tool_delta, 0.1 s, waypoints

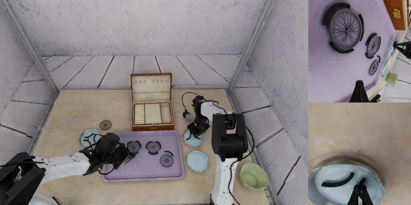R 233 852 513, 0 100 -1, 85 0 53, 7. L -92 806 374, 62 69 37, 59 -72 36, 0. Camera 869, 1 75 66, 100 -1 0

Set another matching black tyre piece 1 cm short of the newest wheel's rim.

R497496476502497499495 L499500500500501500500
